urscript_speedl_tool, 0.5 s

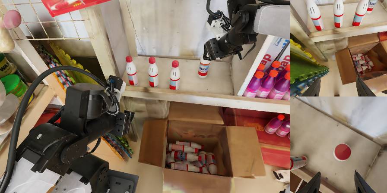R 208 414 527, -20 82 53, 95 2 32, 53. L -109 425 300, 30 64 71, 92 0 -39, 56. Camera 1043, -7 76 64, 100 10 0

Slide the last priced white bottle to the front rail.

speedl(in_tool([0.000, 0.000, 0.000, -0.01, 0.01, -0.01]), a=5) # right
rq_move(106) # right
speedl(in_tool([0.000, 0.000, 0.000, 0.00, 0.00, 0.00]), a=5) # left
rq_move(96) # left
